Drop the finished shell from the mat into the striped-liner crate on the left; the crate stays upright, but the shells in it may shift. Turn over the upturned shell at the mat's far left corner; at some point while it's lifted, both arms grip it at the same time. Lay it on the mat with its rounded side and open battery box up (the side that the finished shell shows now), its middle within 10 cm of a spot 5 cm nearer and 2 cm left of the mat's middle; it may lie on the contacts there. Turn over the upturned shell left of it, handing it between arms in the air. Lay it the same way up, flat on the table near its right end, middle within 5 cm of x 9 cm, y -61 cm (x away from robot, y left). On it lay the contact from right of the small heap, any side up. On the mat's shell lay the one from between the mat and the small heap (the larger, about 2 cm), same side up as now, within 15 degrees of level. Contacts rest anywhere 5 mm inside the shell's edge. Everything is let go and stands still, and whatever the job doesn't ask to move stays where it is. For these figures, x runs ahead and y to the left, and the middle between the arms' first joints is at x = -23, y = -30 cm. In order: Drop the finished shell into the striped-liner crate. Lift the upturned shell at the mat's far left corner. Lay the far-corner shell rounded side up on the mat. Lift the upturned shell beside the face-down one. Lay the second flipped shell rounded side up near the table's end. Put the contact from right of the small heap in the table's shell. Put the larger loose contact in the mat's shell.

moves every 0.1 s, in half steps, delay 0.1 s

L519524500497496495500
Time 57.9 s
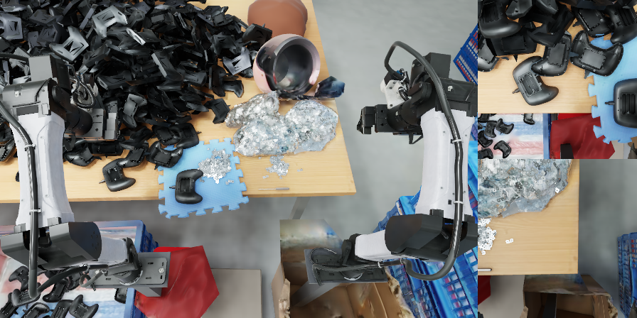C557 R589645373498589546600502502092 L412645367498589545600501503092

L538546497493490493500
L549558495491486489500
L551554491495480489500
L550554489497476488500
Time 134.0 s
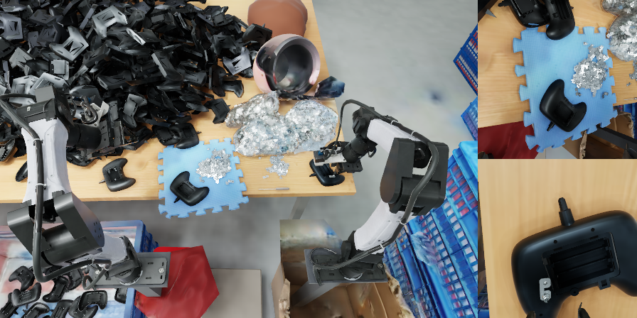C557 R581707379481598508491490599024 L422662370544579542587450503084

R433500489501492502500
R432506491498494501500
R430510495498496501500
R422512501498494501500
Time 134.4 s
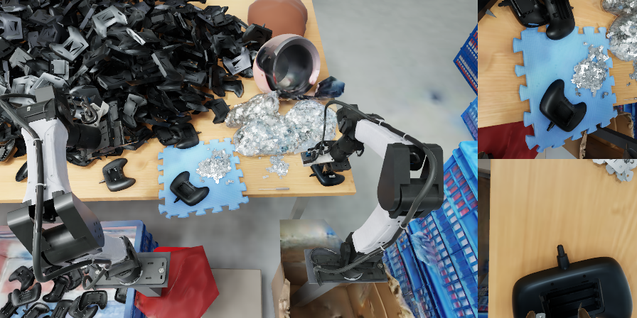C557 R569706378480598507482489598024 L422662370544579542587450503084

R421514503498496501500
R420514509498496501500
R420508516501496502500
R419506519501496502500
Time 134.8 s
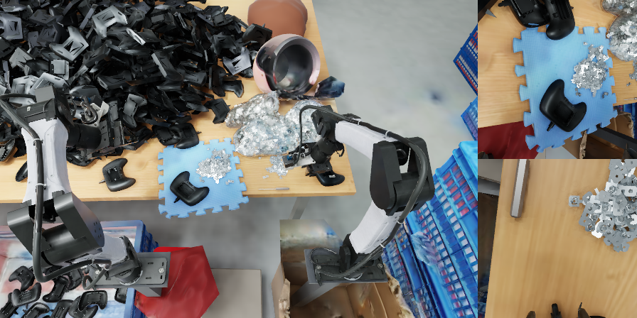C557 R554708378479598503474491596024 L422662370544579542587450503084

R419506519501496502500
R424506518501496502500
R446504516
R457502514501500502500
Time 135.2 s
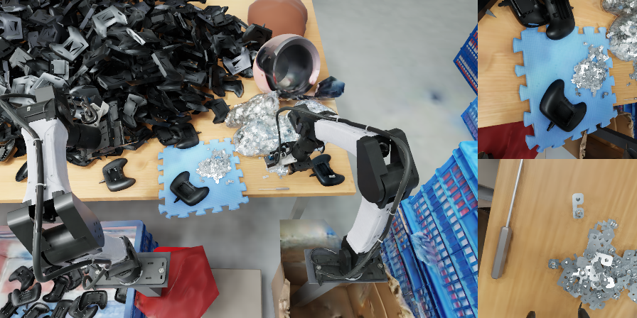C557 R541709379478598501468492594024 L422662370544579542587450503084

R462502515
R459502514501500502500
R466504510501500502500
R472502509
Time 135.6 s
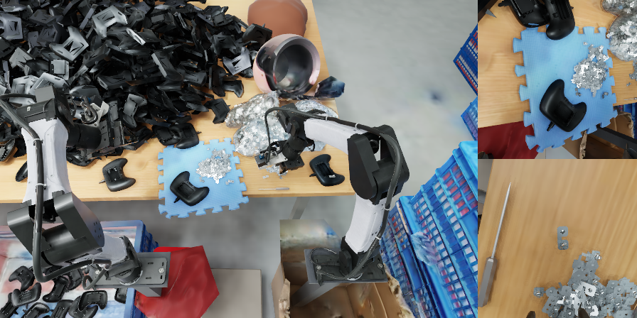C557 R534710380478598500466492594024 L422662370544579542587450503084

R477502508501500502500
R478500510
R479502509
R481502508501500502500
